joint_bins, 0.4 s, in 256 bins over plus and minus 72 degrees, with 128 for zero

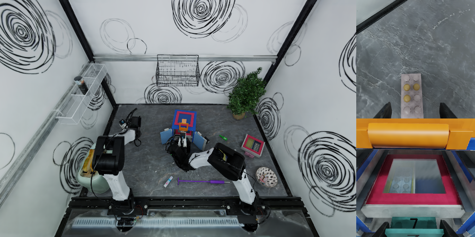R joints 57 124 64 24 58 32, 379 17 60, 95 -10 -31, -11 -99 -1, 56. L joints -2 105 60 -15 -29 -41, 418 384 49, 42 49 -77, 76 -65 0, 52. Camera -126 52 888, 64 0 -77, 0 -100 1

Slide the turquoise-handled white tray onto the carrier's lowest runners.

128 128 128 130 128 127 98 128 128 128 128 128 128 139
